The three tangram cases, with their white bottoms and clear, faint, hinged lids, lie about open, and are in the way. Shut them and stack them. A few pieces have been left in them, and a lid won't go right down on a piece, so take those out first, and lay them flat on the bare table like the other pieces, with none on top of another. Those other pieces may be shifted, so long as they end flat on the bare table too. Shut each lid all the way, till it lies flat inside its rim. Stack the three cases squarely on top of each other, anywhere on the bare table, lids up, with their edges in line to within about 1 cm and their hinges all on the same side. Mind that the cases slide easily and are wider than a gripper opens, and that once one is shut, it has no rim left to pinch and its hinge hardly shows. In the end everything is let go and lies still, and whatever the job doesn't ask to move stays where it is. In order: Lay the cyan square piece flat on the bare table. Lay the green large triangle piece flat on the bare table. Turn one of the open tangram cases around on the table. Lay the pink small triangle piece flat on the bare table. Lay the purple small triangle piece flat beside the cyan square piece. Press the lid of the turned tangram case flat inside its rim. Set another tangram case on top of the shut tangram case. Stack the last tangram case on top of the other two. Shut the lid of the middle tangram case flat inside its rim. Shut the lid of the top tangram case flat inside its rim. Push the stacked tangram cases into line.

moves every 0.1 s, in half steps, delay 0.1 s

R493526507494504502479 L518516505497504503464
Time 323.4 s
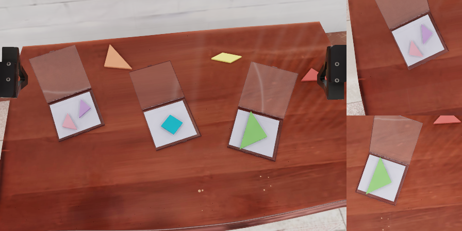C563 R564602318499588548600500501094 L429606320501590544600500499094

R485554510487508503479 L538530509493508504464
R481578517481514506489 L554544513490512506481
R479580524481516506500 L556548515490512506500
R482580531484520506500 L551550519490508506500
R490556528491518502500 L533538516493502507500
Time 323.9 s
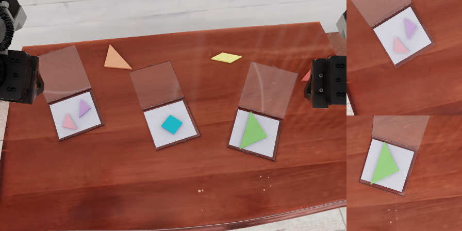C563 R560614318497593536600504498074 L439613321503592538599502488058

R488558529491520502500 L536538519493504507500
R485560529490520501500 L541542520493506507500
R481578530486522502500 L554550519490508506500
R487566525487518501500 L540542515491506505500
R487564525487520501500 L540540515493504507500
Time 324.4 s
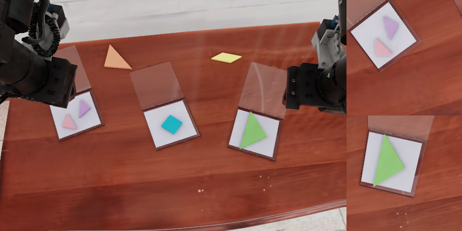C563 R556628321498597525599505489074 L449621323503595531598504479058

R486564526487520501500 L543542515493506507500
R480580526484520500500 L554552516490510506500
R485568519486518499500 L540546512490506506500
R485568519486518499500 L540544512490506506500
R484568522486520499500 L546544513491508505500
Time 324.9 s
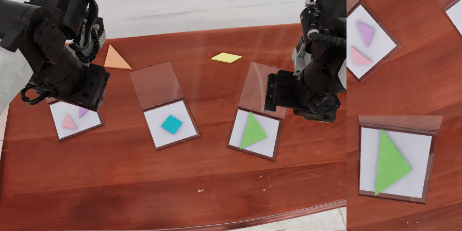C563 R553642325498599515598505480074 L459629326503597525596505471058

R480582523482522500500 L556552515490510506500
R484570515483518499500 L543542513491508505500
R487560512486516496500 L543544513490508506500
R487552509487516498500 L550544514490510506500
R487558509486516496500 L563550517488512505500
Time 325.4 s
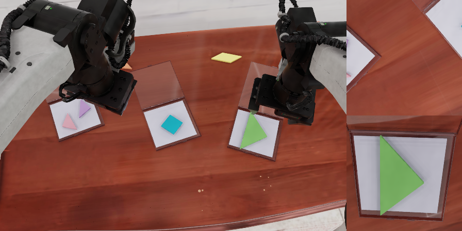C563 R549654329498600505596503471074 L469639328502598518593505463058

R491546505489512496500 L570548521490514504500
R496528501492508497500 L571540526491514502500
R499510496497506497500 L571536526493514501500
R500506494497504497500 L571538523492514499500
R501506492495504497500 L566538517489514499500
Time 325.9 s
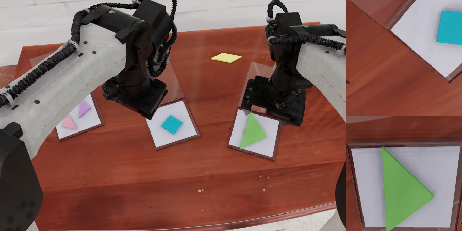C563 R548660331499600502594502467074 L481651331499600509588505452058

R501506492495502497500 L559532515490512498500
R501506492495502497500 L550524512490512498500
R500506494 L538514504493510498500
R502506493 L534510502493510498500
R503504495 L530510498492510497500
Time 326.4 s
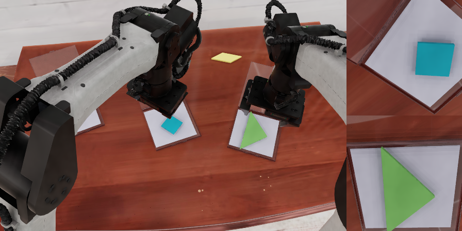C563 R548660331500600502594501465074 L490658335499600506585504447058

R502502496 L528510499492508497500
R500500494 L527512495490508498500
R500500494 L527510495490508498500
R500498494 L527508495490510498500
R500498494 L523510493490510498500
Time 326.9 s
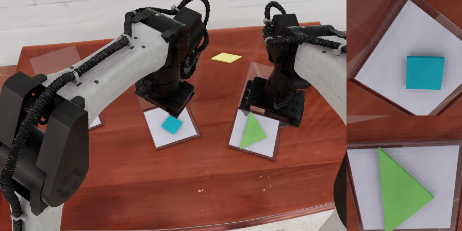C563 R548661331500600501594500465074 L494660337499600505584503445058

R500498494 L519508491490508501500
R500498497 L513506488490508501500
L512502487492506499500
L507500483492506499500
L505498485492506499500
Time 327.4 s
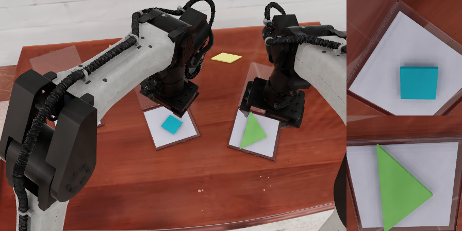C563 R548661330500600500594500465074 L496661338500600504582503444058

L505498485492506499500
L505498485492506499500
L505498485492504499500
L504500489493502501500
L501502492
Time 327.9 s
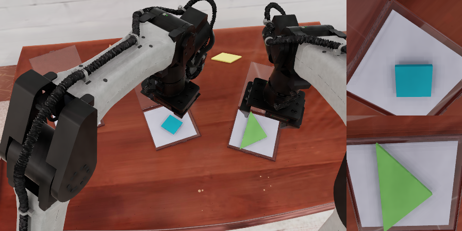C563 R548661330500600500594500465074 L497661337501600503581501442058

L498504494
L497502497
hold
hold
hold
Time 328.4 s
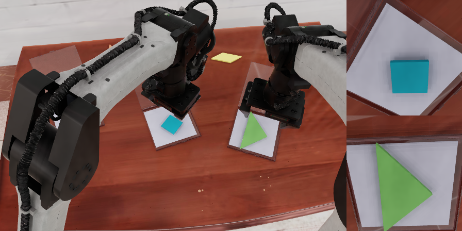C563 R548661330500600500594500465074 L497661335500600500581500442058

hold
R499526501 L500526500
R499546501 L501548499
R499552501 L501554499
R499558501 L500562497
R497554505 L504558502
R497550508507500502500 L503552503
R497544508507500502500 L504546504
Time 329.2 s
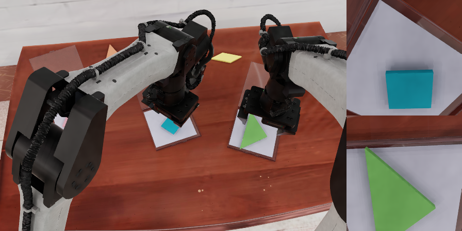C563 R548668329500600498594499465074 L496669334499600499581500441058

R497536508506500500500 L503538503
R497532508506500500500 L503534503
R497532505 L501534501
R499534501 L501536499
R497534500 L500536497
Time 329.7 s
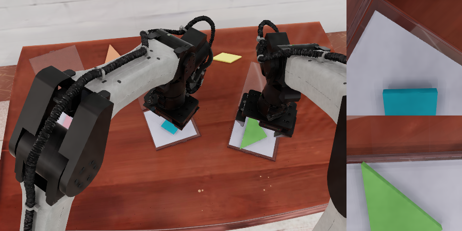C563 R548673330500600499594499465074 L497673335500600500581500441058

R497532500 L500534497
R499526501 L499528499
R499520501 L499522499
R497516500 L497518497
R499516499 L497518497
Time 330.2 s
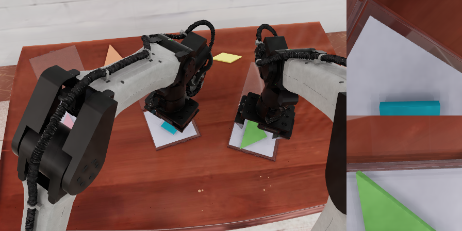C563 R548675330500600499594499465074 L497676335500600500581500441058

R497516497 L496518496
R499512499 L496518496
R499506501 L497514497
R498502504 L500506500
hold
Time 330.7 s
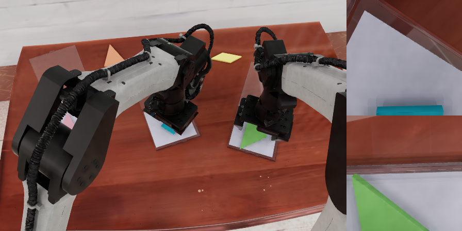C563 R548677330500600500594500466074 L497678335500600500581500441058

hold
hold
hold
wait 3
R500500497500500500460 L500500500500498500460
R500500497500500500460 L500500500500498500460
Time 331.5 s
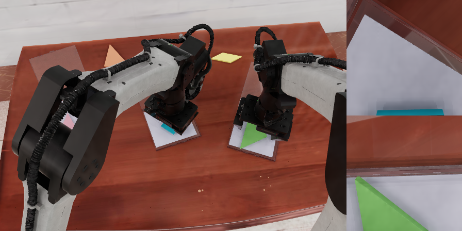C563 R547677330500600501594500465064 L497678335500600501581500441048

R501500499500500500460 L499500499499500501461
R501500499500500500460 L499500499499500501464
R501500499500498500460 L499500499499500501464
R501500499500498500460 L499500499499500501464
hold
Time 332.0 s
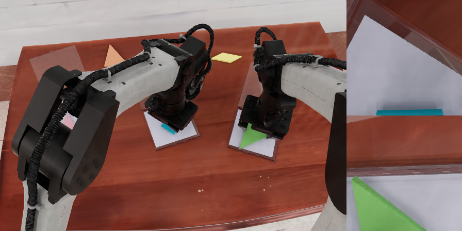C563 R547677330500600501594500465052 L497678335500600501581500442037

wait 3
R501474499 L499474499
R502448496 L499450499
R527418500500488500490 L486428478500490500490
R552388505500478500490 L476414460503480500490
R575392519506470500490 L463426437504472499490
R590414517506466500490 L456434426507468496490
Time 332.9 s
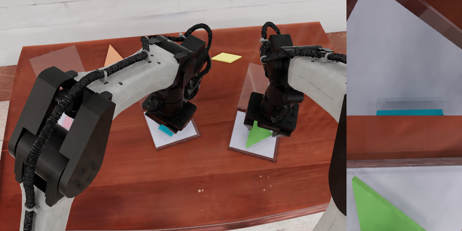C563 R551671330500600499595499470052 L495674331498600497584500446037

R589442507500462500490 L455452428509466495490
R559458501499466499490 L471466459509474495490
R559464509500466500490 L478474466513472494490
R569474511500464500490 L480476465515470492490
R583478515500462500490 L469476447515468492490
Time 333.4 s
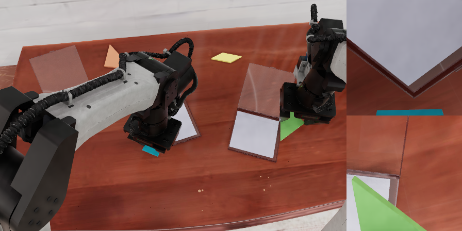C563 R567664332500600500599500486052 L486671316496600494592502461037

R567482513500470500490 L482470471516474491490
R562494512499468501490 L483474472518474490490
R566502514497464500490 L481480466518470490490
R573508519499462501490 L470484451515468492490
R559502515500470500490 L482480471513476491490
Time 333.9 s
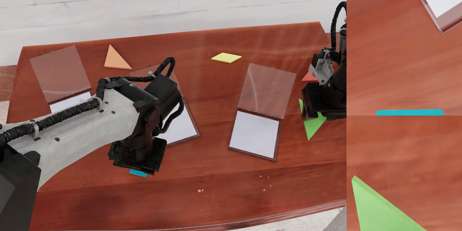C563 R581666333500600500600500504052 L479671304496600494597503477037

R542510514503476500490 L494492490515480490490
R524516519504482499490 L497506497513486491490
R520524522506484500490 L496514496512488492490
R520528522506488500490 L500508500513490491490
R516520518504492499490 L507496507515492490490
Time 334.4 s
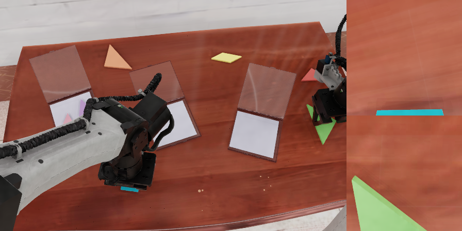C563 R587670333500600498599501515052 L475674298495600493599504488037

R512518513504496499490 L509494513516496488490
R509518510 L510496515515498490490
R508522509 L510498515515498490490
R508522509 L510500515513498491490
R508522509 L509502513512500492490
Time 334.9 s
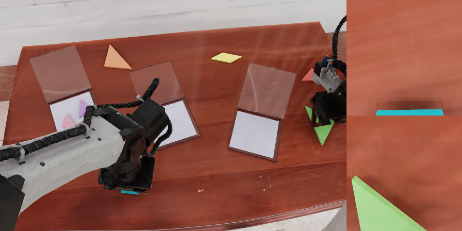C563 R588674334500600499598500517052 L475677297496600495599503490037

R508520509 L508504512512500492490
R508514509 L506502510510500494490
R508508509 L506498510509500495490
R508504509 L506494510509500495490
R508502509 L506494510509500495490
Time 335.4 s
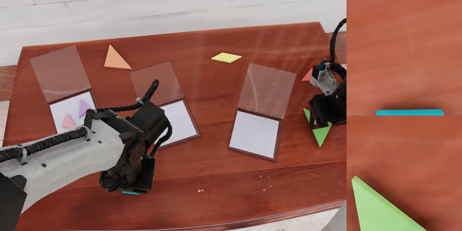C563 R588677334500600499598500518052 L475678297498600497599502490036

R507502507 L506494510509500495490
R508504506 L505494509509500495490
R508502506 L505494509506500495490
R507498507 L504494507506500495490
R504496507 L504494507504500496490
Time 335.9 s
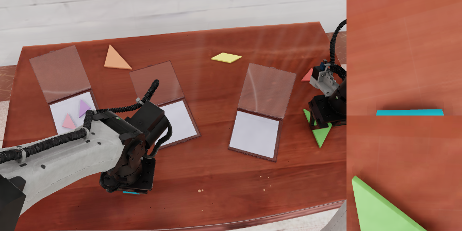C563 R588678334500600499598500518052 L476678298498600498600501490037

R502494509 L502494506
R502494509 L501494504
R502496509 L499494501
R501496507 L499496501
R502496506
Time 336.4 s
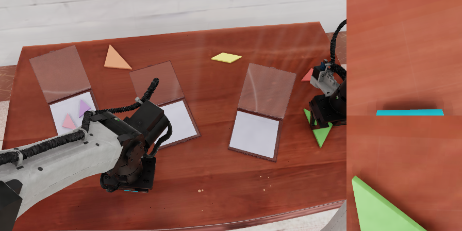C563 R589678335500600499598500518052 L476678299500600500600500490037

R500496503
hold
hold
hold
R500498500500500500515 L499498499500500500515
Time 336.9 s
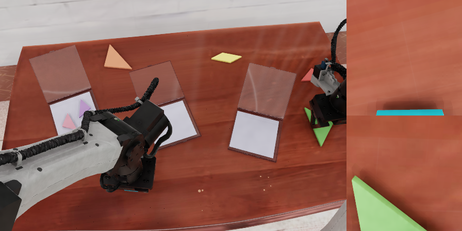C563 R589677335500600500598500518052 L476678299500600500600500490037

R500498500500500500515 L499498499500500500515
R500498500500500500514 L499498499500500500513
hold
hold
hold
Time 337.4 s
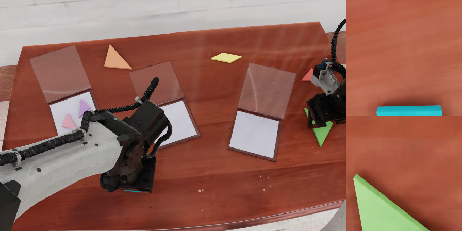C563 R589677335501600500598500518066 L476678299500600501600500490050

R497472497 L499476499
R495444497500498500500 L497454497
R475438487499484501470 L479442519500490500487
R454438472499472501470 L463440540500482500487
R448446463496470501484 L456456541499480501493
R438458456496466501500 L448472541497478503500
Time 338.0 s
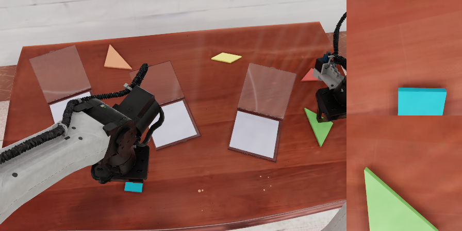C563 R588671337501600502597498523037 L473670302501600502600499497038

R432474450493462501500 L444482542497478503500
R434488443491462502500 L440484553499476501500
R434486446491462502500 L438486560499476501500
R435484451493462501500 L441492560496476501500
R438482454496462501500 L443500556494476502500
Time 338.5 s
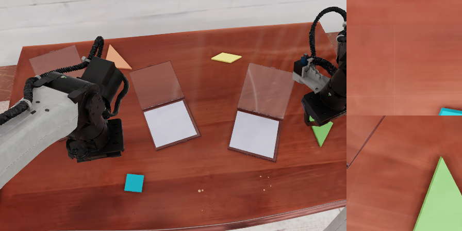C563 R578667333501600502590498544037 L461664312501600503598499517038

R437484449494460500500 L440502556493476501500
R438484448494460500500 L438500557496476501500
R441484451494462500500 L438498557496476501500
R441486451494462500500 L438500557494476500500
R440486447493460501500 L438500557494474500500
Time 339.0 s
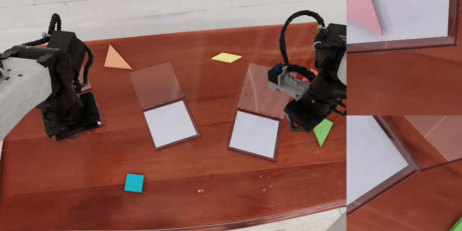C563 R567665329501600503577497564037 L448662324500600503593499537038

R441488445493462501500 L441504554493474501500
R436486442493458501500 L443504550493474501500
R433486439493454501500 L448506546493476501500
R445490444492464499500 L463510533493480498500
R452490446492466499500 L479514516493486498500
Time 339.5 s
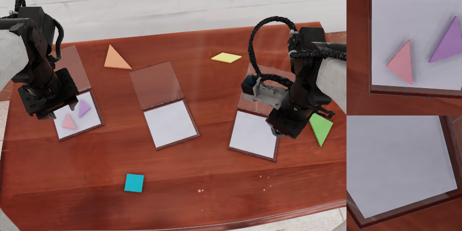C563 R556663325500600504558496582037 L436659334500600504586498551038

R459492448492472499500 L494518505492492499500
R461494447492472499500 L500518503492496499500
R465494448492474499500 L498518507494496500500
R477496453492482499500 L498518507494496500500
R483496454492484499500 L499518508494496500500
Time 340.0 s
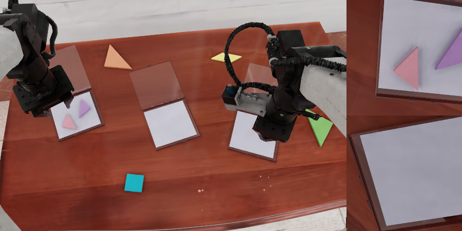C563 R548662323500600504543496590037 L434659335500600502585499553038

R484496455492486499500 L498516507
R480496453493486498500 L498508504
R480496453493486498500
R480496453492486499500
R486496457492488499500
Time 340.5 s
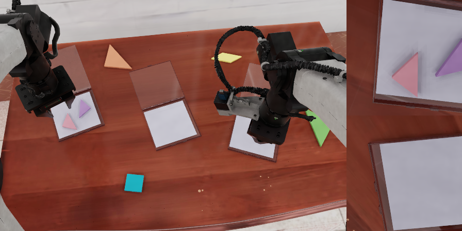C563 R545661321500600504536496593037 L434661336500600500584500555038

R493496458493490498500
R495496461493494498500
R498498462493496498500
R498498462492496499500
R501500462492496499500
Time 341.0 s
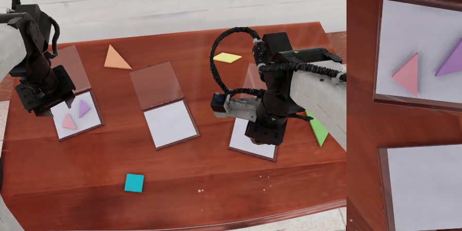C563 R544661320500600504533496594037 L434661336500600500584500555038

R499498469493496498500
R498500480
R499500490
R502502496
hold
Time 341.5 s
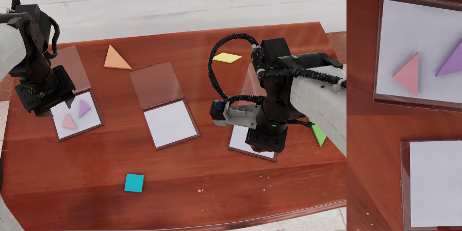C563 R543661316500600501531499595037 L434661336500600500584500555038

hold
hold
R501528499 L500528500
R503550497 L500548497
R503550503500500500500 L500554497
R499546520507498502500 L499560496
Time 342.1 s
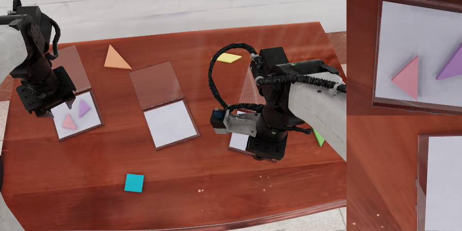C563 R544665312501600496531503595037 L434663336500600499584500555038

R497546532510498502500 L499554501
R498552528507498502500 L498550504
R498550525506500500500 L500546503
R497540527507500502500 L500538500
R498536525507500502500 L500536500
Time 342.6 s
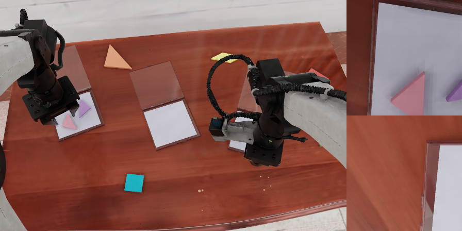C563 R544671312501600497529503596037 L434671335500600499584501555038

R498534525506500500500 L499534499
R499536523 L500534497
R499536523 L500536494
R499534520 L502534496
R499528520 L502528496
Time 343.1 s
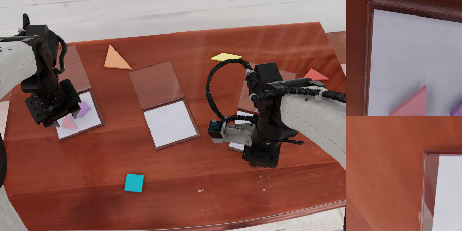C563 R544675313501600498529502596037 L434674336500600500583500555038

R499524520 L502522496
R499520520 L500518494
R499520517 L502518493
R499518517 L502514493
R500518516 L501508499
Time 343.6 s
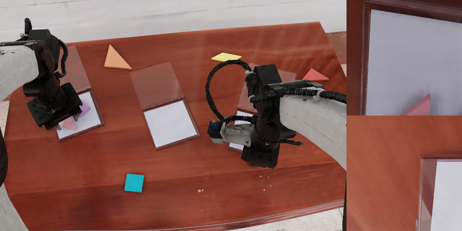C563 R544676313501600499529501596037 L434677335500600499583500555038

R501514513 L501502501
R499508511 L500500500
R498502507
hold
hold
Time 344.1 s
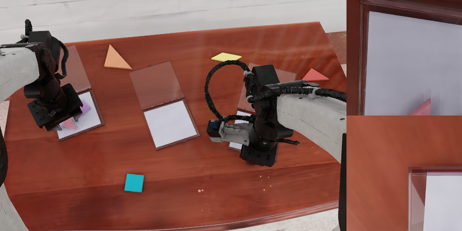C563 R543678315500600500529500596037 L434677335500600500583500555038

hold
hold
R500504500 L501500499500500500462
R501506501 L500500500500500500462
R500506500 L500500500500500500476
R500506500 L500500500500500500476
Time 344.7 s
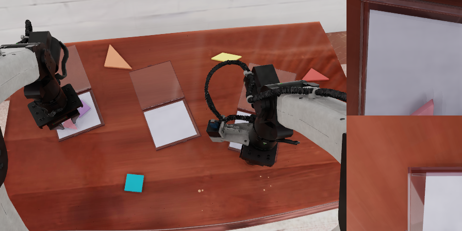C563 R543678315500600500529500596037 L434677335500600500583500555025

R500506500 L500500500500500500476
R501506499
R500506497
R500506497
R500506497
R500506497
R500506497499502501463
R500506497499502501463
R499506487494500502486
R498506489
R499506490
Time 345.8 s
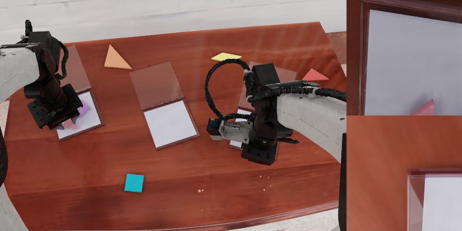C563 R544678316501600502529498596002 L434677335500600500583500555025

R499506490
R499506490 L499472499
R499506490 L499446499
R499506490 L476438481
R498506489 L452432470
R499506490 L438432466
R499506490 L432444456
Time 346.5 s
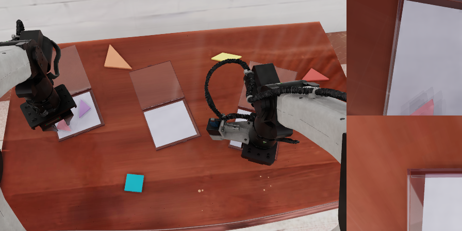C563 R544678316501600502529498596002 L430674333500600498582501557025

R499506490 L436466442
R498506489 L436478436497508500490
R499506490 L455480455499508501490
R499488490 L465492469501510501490
R499472490 L475502477504510502490
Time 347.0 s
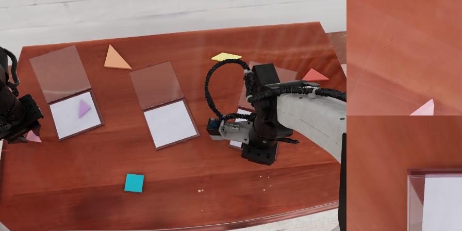C563 R544678316501600502529498596002 L416671323501600497581501558025

R499462490 L477510480504508502490
R499460490 L478500496508504503490
R498450494 L484496509511504504490
R497444497 L491498514511504504490
R496442501 L492500509510504505490
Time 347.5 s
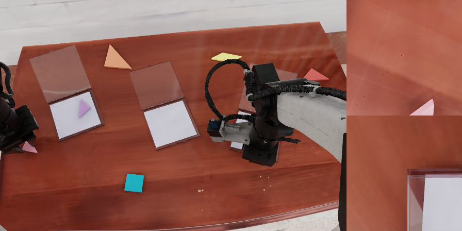C563 R544677315502600498529501596002 L414675319501600496583501556025

R497440503 L492500509508502503490
R496438504505500503499 L492500509508502503490
R496436504507500505499 L492500509508502503490
R496436504507500505499 L493504507505502503490
R496442504505500503499 L493502507
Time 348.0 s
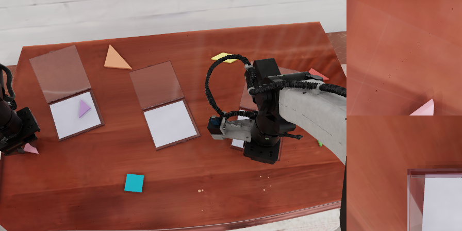C563 R544673315502600497529502596002 L414677319501600497583501556025

R497448503505500503499 L494498508
R497452503505500503499 L493498507
R497456503507500505499 L494498505
R496456504508500503499 L496498504
R495456507508500503499 L494498502
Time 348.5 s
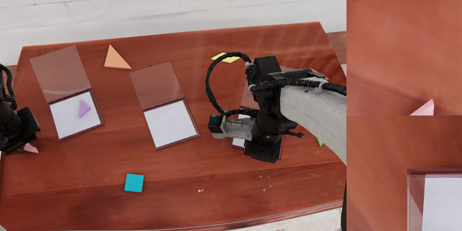C563 R544672314502600497529503596002 L414678320500600499583500556025

R497462505507500505499 L496498501
R497476503 L497498503
R498494494
R498502494
hold
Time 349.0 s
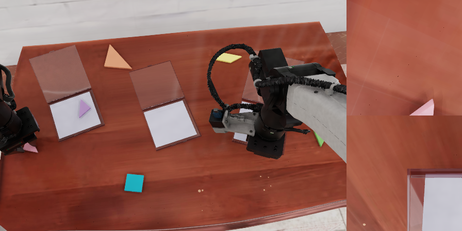C563 R544666315501600500528500596002 L413678320500600499583500555025

hold
hold
hold
hold
R496502504501510499499 L500498500500500500515
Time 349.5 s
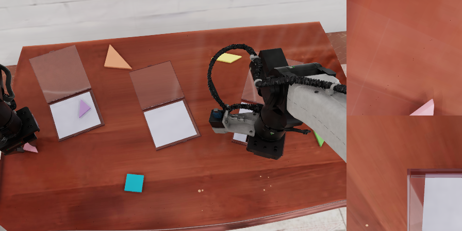C563 R543666315500600500529500596002 L413678320500600499584500555025

R491502505501520499499 L500498500500500500515
R487502509501534499499 L500498500500500500513
R484504512500544500499
R476504516500552500499 L500476500
R474506515500556500499 L501454501
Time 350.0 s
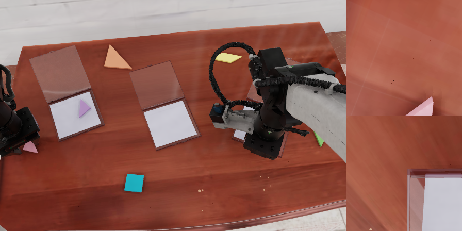C563 R543666316500600500542500591002 L413678320500600499584500555038

R472510514497558500499 L520438517501510499500
R474512513496558498499 L537424536503518500500
R481512512496546498499 L536430538504520502500
R481512509496544498499 L551444540503526500500
R483512507496544498499 L558456539500528500500
